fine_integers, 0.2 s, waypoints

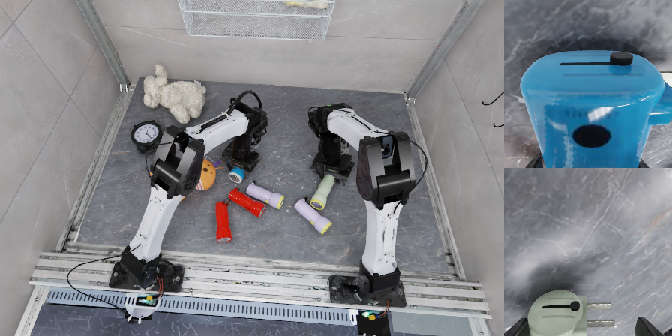R 324 -233 36, -29 -26 -92, -40 -84 37, 74. L 346 74 16, -16 9 -98, -43 -90 -1, 62. Camera -113 8 840, 50 3 -87, 6 -100 1
32438,-23299,3574,27120,-6621,-3232,7386,34623,7400,1578,-30023,6790,2786,6242

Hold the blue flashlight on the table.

32778,-23306,2513,27277,-6639,-2663,7332,35508,6741,2159,-30345,6754,1744,2014
